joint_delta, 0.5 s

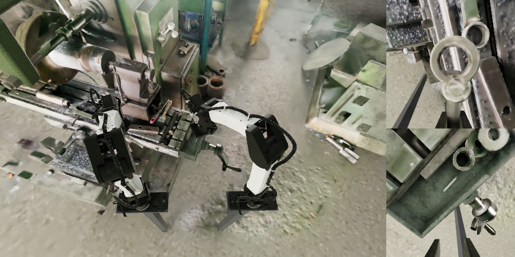R joints 37 101 73 -53 3 11, 285 -23 76, 15 5 -99, 43 -90 2, 24. L joints 20 88 55 -40 -4 -37, 299 351 70, 26 17 -95, 83 -54 13, 12. Camera -194 47 901, 53 -3 -85, -2 -100 3

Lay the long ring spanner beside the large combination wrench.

R552671690541441255501 L600762767581552447488
